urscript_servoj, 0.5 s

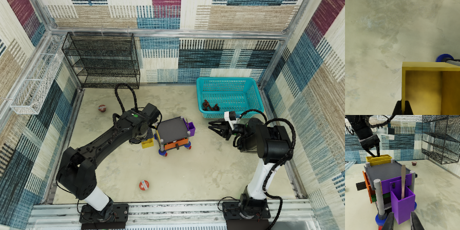R joints -6 111 36 88 -85 13, 341 -172 165, 19 98 2, 98 -19 -1, 20. L joints -36 90 75 -63 -17 -49, 292 158 152, 32 12 -94, 28 -96 -3, 3. Camera -168 33 982, 57 -3 -82, -2 -100 1
servoj([-0.1053, 1.9313, 0.6365, 1.5308, -1.4846, 0.2311]) # right
rq_move(201) # right
servoj([-0.6203, 1.5667, 1.3152, -1.1017, -0.2950, -0.8600]) # left
rq_move(248) # left

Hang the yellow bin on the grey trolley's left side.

rq_move(200) # right
servoj([-0.6309, 1.5432, 1.3433, -1.1254, -0.2976, -0.8706]) # left
rq_move(255) # left
